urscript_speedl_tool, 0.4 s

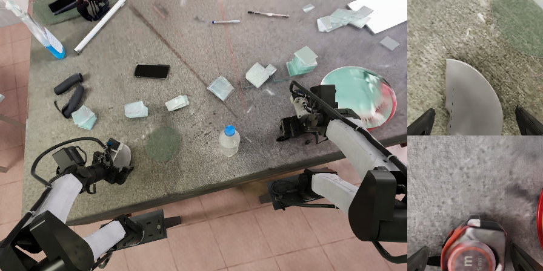R 270 739 297, -9 94 34, 98 1 22, 92. L -378 752 169, 24 86 46, 88 1 -47, 92. Camera 776, -8 94 34, 100 9 0

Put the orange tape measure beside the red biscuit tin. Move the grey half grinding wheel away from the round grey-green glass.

speedl(in_tool([-0.001, 0.000, 0.004, 0.01, 0.00, -0.01]), a=5) # right
rq_move(0) # right
speedl(in_tool([0.000, 0.001, 0.002, 0.00, 0.00, 0.00]), a=5) # left
rq_move(0) # left
